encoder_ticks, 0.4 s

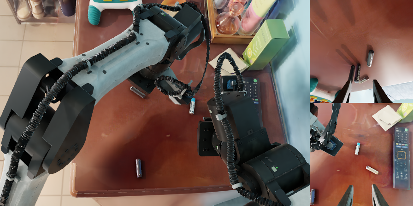R joints 23 45 35 -47 14 19, 212 -182 134, 58 -1 -81, 0 -100 1, 29. L joints -43 128 107 -66 -14 83, 357 -39 69, 20 15 -97, -81 58 -8, 34. Camera 10 -6 732, 39 -8 -92, -4 -100 7
2314,2555,2442,1513,2206,2266,29,1564,3510,3269,1295,1885,2995,34

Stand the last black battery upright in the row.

2315,2555,2439,1516,2206,2266,30,1561,3535,3266,1264,1880,3010,34
